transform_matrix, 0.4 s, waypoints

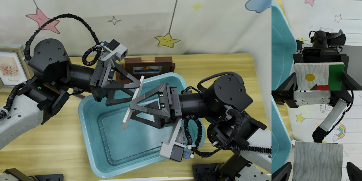R 162 -22 286, -3 100 -1, 1 1 100, 94. L 211 -22 280, -29 -96 -1, 4 -3 100, 79. Camera 59 -5 726, 32 -5 -95, -6 -100 3
right matrix: -0.999 0.011 -0.032 0.162 -0.032 0.009 0.999 -0.022 0.012 1.000 -0.009 0.286; gripper: 0.094
left matrix: 0.955 0.044 -0.292 0.211 -0.291 -0.029 -0.956 -0.022 -0.050 0.999 -0.015 0.280; gripper: 0.079

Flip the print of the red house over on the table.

right matrix: -1.000 0.021 0.008 0.169 0.008 0.016 1.000 -0.023 0.021 1.000 -0.017 0.282
left matrix: 0.954 0.011 -0.300 0.210 -0.300 -0.010 -0.954 -0.022 -0.013 1.000 -0.006 0.286; gripper: 0.060
